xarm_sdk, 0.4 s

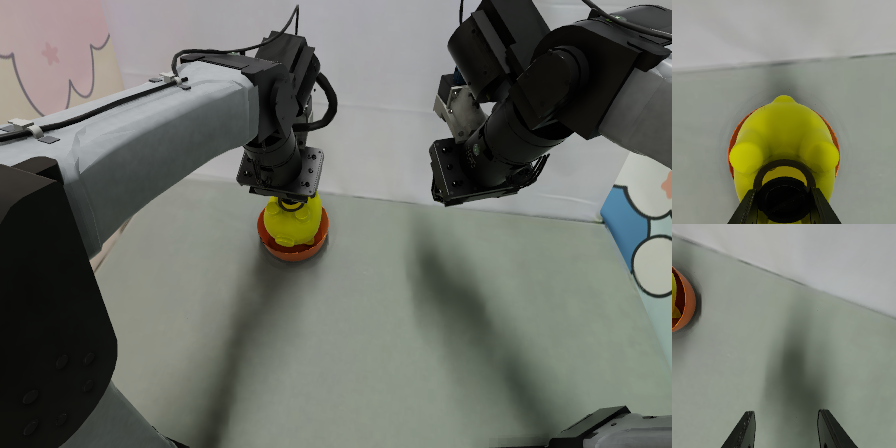R 309 -119 193, 35 6 -93, 18 -98 0, 40. L 371 95 127, 33 -7 -94, -25 -97 -2, 33. Camera 3 49 561, 57 -4 -82, -4 -100 1
right.set_servo_cartesian([308.5, -118.8, 193.2, 180.0, -20.8, 10.5])
right.set_gripper_position(366)
left.set_servo_cartesian([371.0, 94.9, 126.9, -179.1, -19.5, -14.6])
left.set_gripper_position(306)

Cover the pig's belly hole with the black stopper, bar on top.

right.set_servo_cartesian([308.8, -118.7, 193.8, 180.0, -20.9, 10.5])
right.set_gripper_position(365)
left.set_servo_cartesian([371.1, 95.6, 121.0, -178.9, -18.9, -14.5])
left.set_gripper_position(211)
